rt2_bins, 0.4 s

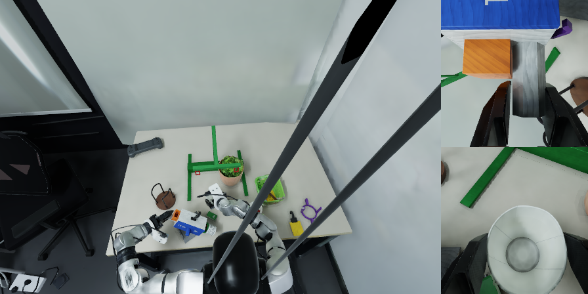R 374 65 80, 65 38 -65, 50 -87 -1, 67. L 278 254 138, 64 -66 -39, -5 47 -88, 24. Camera -59 41 1023, 62 -3 -78, -6 -100 -1

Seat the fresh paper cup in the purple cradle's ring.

0 133 92 154 133 133 112 57 128 128 128 128 128 128 255
